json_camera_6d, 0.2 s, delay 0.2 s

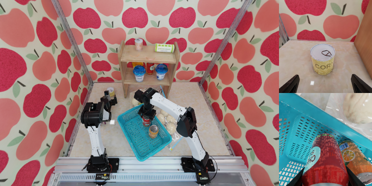R 50 182 826, -3 72 69, 87 36 -33, 66. L -263 29 1028, -6 -63 78, 100 -5 3, 88. Camera 878, 0 -64 -77
{"right": {"position": [0.050, 0.182, 0.826], "rotation": [0.487, -0.593, 0.641, 0.873, 0.356, -0.334], "gripper": 0.066}, "left": {"position": [-0.263, 0.029, 1.028], "rotation": [-0.020, -0.779, -0.627, 0.998, -0.051, 0.031], "gripper": 0.088}}

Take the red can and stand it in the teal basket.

{"right": {"position": [0.049, 0.204, 0.856], "rotation": [0.485, -0.598, 0.638, 0.874, 0.363, -0.324], "gripper": 0.050}, "left": {"position": [-0.273, -0.017, 1.087], "rotation": [-0.020, -0.738, -0.674, 0.998, -0.059, 0.035], "gripper": 0.088}}
